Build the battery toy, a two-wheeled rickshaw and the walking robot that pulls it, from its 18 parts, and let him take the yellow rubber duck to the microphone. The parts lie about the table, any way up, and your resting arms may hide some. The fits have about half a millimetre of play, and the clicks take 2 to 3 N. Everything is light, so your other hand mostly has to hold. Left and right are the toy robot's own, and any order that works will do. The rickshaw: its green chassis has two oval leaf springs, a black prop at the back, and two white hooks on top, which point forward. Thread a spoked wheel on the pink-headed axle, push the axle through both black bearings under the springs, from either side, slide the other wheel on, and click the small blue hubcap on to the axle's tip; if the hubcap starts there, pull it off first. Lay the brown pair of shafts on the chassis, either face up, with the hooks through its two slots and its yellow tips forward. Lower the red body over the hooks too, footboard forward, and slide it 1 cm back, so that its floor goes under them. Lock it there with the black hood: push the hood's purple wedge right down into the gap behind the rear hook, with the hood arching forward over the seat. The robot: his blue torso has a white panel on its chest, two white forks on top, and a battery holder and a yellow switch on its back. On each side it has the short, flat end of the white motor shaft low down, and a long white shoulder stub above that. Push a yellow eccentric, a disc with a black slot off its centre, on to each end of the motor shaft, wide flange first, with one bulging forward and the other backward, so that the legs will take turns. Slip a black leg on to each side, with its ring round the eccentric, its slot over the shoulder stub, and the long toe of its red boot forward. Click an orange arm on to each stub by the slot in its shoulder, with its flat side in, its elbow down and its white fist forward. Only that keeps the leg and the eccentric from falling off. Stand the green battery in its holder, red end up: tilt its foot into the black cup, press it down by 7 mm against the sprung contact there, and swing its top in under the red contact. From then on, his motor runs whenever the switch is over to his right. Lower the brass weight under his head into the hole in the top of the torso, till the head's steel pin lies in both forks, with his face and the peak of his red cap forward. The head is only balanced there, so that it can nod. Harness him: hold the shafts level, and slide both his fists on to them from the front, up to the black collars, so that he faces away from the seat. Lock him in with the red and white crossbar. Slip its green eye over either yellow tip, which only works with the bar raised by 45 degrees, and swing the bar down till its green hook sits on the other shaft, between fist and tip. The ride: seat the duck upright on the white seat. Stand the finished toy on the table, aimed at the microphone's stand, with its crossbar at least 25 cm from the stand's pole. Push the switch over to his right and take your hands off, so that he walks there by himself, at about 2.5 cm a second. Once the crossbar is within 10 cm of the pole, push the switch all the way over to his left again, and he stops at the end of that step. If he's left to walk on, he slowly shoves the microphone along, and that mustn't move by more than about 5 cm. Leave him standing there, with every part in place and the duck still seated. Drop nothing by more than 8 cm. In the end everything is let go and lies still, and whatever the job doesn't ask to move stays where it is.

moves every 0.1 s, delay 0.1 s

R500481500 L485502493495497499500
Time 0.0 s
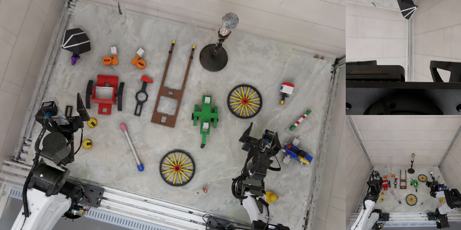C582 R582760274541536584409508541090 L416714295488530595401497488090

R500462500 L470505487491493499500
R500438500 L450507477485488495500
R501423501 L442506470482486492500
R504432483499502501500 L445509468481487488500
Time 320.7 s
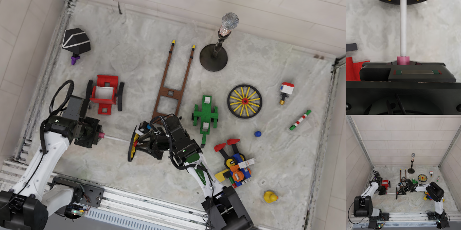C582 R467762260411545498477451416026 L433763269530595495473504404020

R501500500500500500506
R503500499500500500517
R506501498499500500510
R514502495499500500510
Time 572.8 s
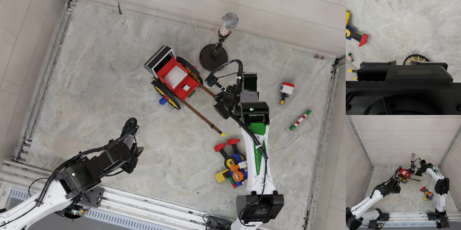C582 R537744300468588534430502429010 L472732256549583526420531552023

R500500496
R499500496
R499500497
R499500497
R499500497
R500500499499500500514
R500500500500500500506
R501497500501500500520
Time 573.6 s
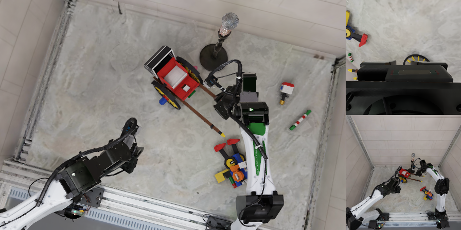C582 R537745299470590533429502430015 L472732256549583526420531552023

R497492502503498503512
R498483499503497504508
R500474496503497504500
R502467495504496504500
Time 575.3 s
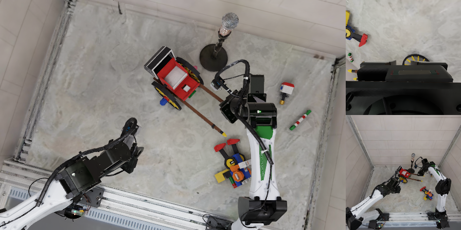C582 R542740295474592529426500433030 L472732256549583526420531552023

R491484506507494505500
R490484506507494505500
R490484506507494505500
R490484506507494505500
R490484506507494505500
R490484506507494505500
R491485506507495505500
R492488505506496504500
R495491504504498503500
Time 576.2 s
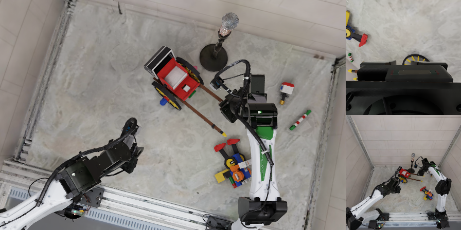C582 R541738296471591531428501430030 L472732256549583526420531552023

R496494503503499503500
R497496503502499502500
R497497503
R497497503
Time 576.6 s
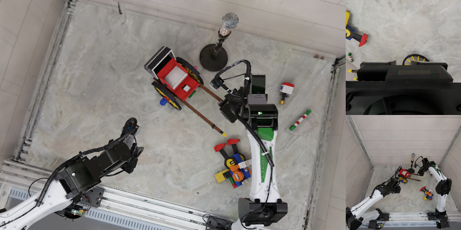C582 R541737296470590532429502430030 L472732256549583526420531552023

R497497502
R497497502 L508503506501493494500
R497497502 L515506511501486487500
R498497502 L524509517501479478500
R498497502 L531504523502474471500
R498497502 L537496526503471464500
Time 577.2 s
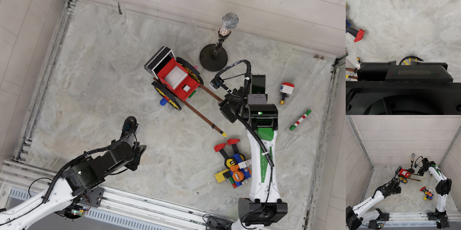C582 R541737296470590532429501430030 L474739258551581529417538541023

R498498502 L539489529503470459500
R498498502 L540486531502471457500
R498498502 L540486532500472455500
R498498502 L539485531498474454500
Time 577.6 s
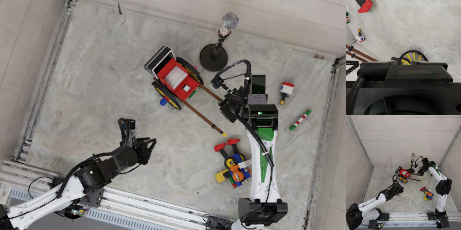C582 R541737296470590532429502430030 L483745264563564544424562519023

R498498502 L538483529498476452500
R498498502 L537479528497478451500
R498498502 L536477527496479450500
R498498502 L534475525496481448500
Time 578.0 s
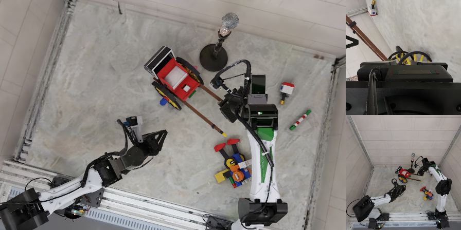C582 R540737296470590532429502430030 L493751271570544556447585499023

R499498502 L532475524495483447500
R499498501 L528475521495486448505
L525473519495488450505
L525467520497491456500
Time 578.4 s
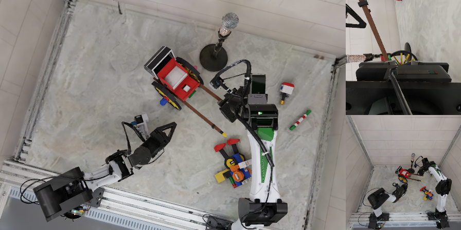C582 R540736296469589533429501429030 L501756277572523565484597484026

L527463522499493461500
L524464521501495471500
L520472518501497481500
L511480511501498489500
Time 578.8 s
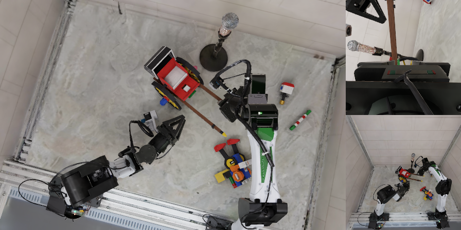C582 R540736296469589533429501429030 L510752283572503569514597481028

L504487508501498493500
L501493504501499496500
L501495503501499497500
L501494503501499497500
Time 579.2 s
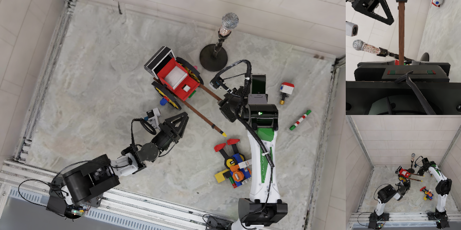C582 R540736296469589533429502429030 L512750285572499570519596481028

L501494502501499497500
L501494502501499497500
L501494502501499497500
L501494502501499497500
L501494502501499497500
L501495502501499497500
L501496502
L501497502
L500498501
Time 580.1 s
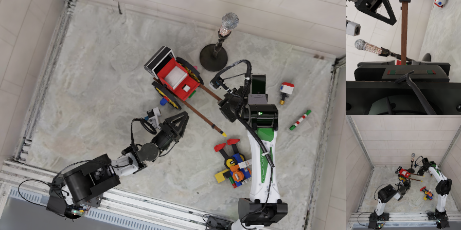C582 R540736296469589533429502429030 L512749285571497570521596482028

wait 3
L503500506
L505501510501499500500
L506501512
L505502509
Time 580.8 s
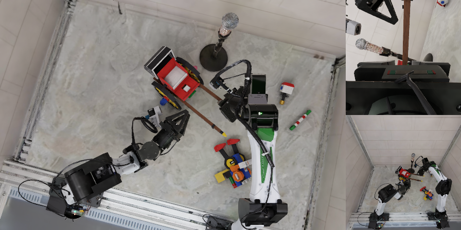C582 R540736296469589533429502429030 L513748287571496571523596483028

L505502506
L506503505501501502500
L506504504501501503500
L506505504500501503500
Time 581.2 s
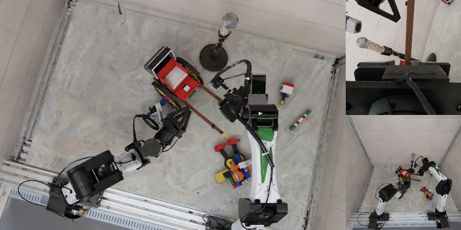C582 R540736296469589533429502429030 L514748290569494572524596484028

L507505504500502504500
L506506504500502504500
L505506502500502504500
L504506500500502504500
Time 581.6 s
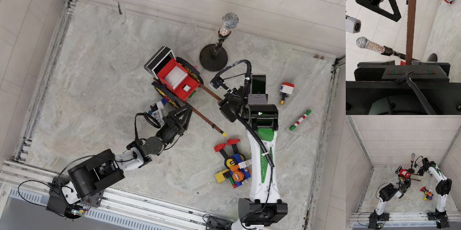C582 R540736296469589533429502429030 L515747292569494572525596484028

L504506499500502504500
L504506498500502504500
L503506498500502504500
L503506498500502504500
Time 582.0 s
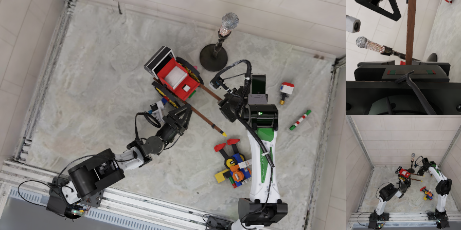C582 R540736296469589533429502429030 L515747292569494572525596484028

L503506498500502504500
L503506498500502503500
L503506498500502503500
L503506498500502503500
L503505498500502503500
L503504498500502503500
L503504498500502503500
L503504498500502503500
L503504498500502503500
L503504498501502503500
L503503498501502503500
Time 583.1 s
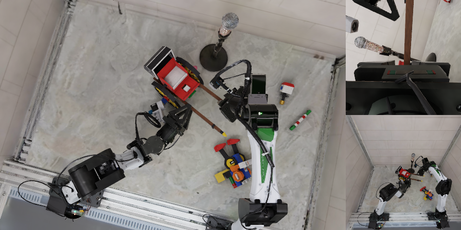C582 R540736296469589533429502429030 L515748292569495572524596484028

L502502499
L501502500
hold
hold
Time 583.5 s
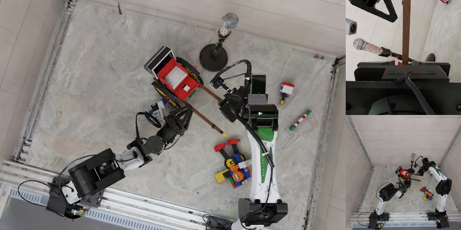C582 R540736296469589533429502429030 L516749292570496571522596484028

hold
L501501500500500501472
L501501500500500501472
L500501500500500500490
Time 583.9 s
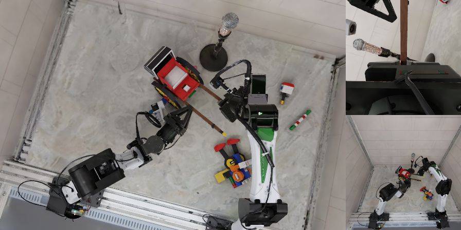C582 R540736296469589533429502429030 L516749292570496571521596484010

L500500500500500500491
L500500500500500500491
L500500500500500500491
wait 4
L502505498504500504491
L504509496507500507491
L505511495508500508491
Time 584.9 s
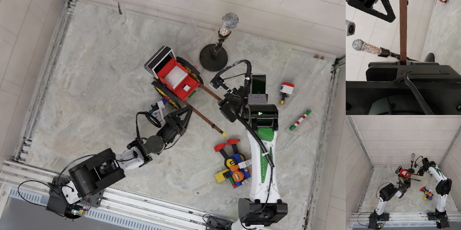C582 R540736296469589533429502429030 L516749292571497571519597485010

L505510495507500509491
L504510495507499508491
L504510494507499508491
L504508495506499507491
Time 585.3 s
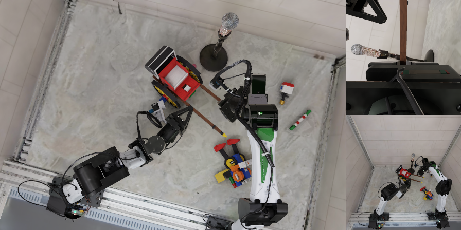C582 R540736296469589533429502429030 L517752292571497571511599493010

L503508495505500506491
L503508496505499506491
L502506497504499504491
L502504497503499503491
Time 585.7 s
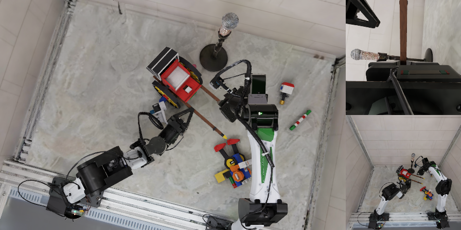C582 R540736296469589533429502429030 L517755291571498571505600498010

L501502496
L501501497
L501500497
L501500497
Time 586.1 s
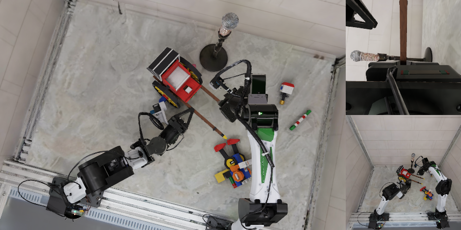C582 R540736296469589533429502429030 L518756291571498571503600500010

L501500497
L501500497
L501500497
L501500497
L501500498
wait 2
